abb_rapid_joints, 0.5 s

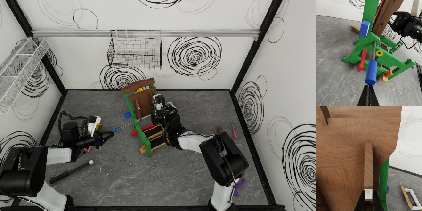R joints 30 104 54 40 2 1, 455 -41 193, 87 47 -17, 47 -88 0, 8. L joints 0 93 29 35 59 -7, 336 166 122, 46 -86 -23, -69 -51 52, 3. Camera -125 -53 897, 64 -1 -77, -1 -100 1
T_ROB_R: MoveAbsJ [30.2,104.1,54.1,39.9,2.4,0.7], vmax, fine, tool0;
T_ROB_R: g_MoveTo 8.0;
T_ROB_L: MoveAbsJ [0.5,92.9,28.8,34.7,59.4,-6.5], vmax, fine, tool0;
T_ROB_L: g_MoveTo 3.1;

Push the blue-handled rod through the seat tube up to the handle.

T_ROB_R: MoveAbsJ [30.2,104.1,54.1,39.9,2.2,0.8], vmax, fine, tool0;
T_ROB_R: g_MoveTo 0.0;
T_ROB_L: MoveAbsJ [-0.9,93.6,30.8,36.2,58.5,-8.1], vmax, fine, tool0;
T_ROB_L: g_MoveTo 3.7;
